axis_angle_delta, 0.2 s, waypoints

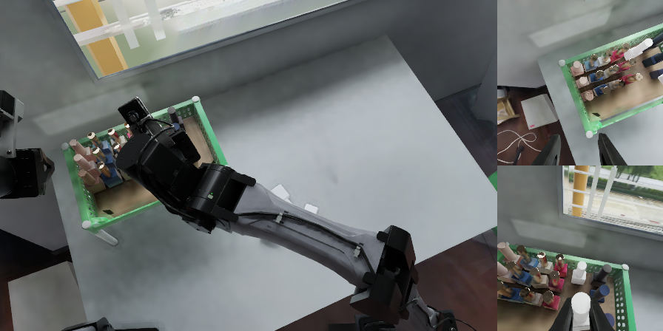R 351 176 279, 79 37 -48, 48 -87 12, 17. L 277 350 327, 49 -2 -87, 0 -100 2, 38. Camera 31 23 878, 39 -2 -92, -5 -100 0

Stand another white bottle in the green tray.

right position: 3.2 1.2 -2.5; rotation: 0.75 -0.35 -0.57 13.2; gripper: 0.2
left position: 0.0 0.0 0.0; rotation: 0.42 -0.58 0.69 0.5; gripper: 3.7
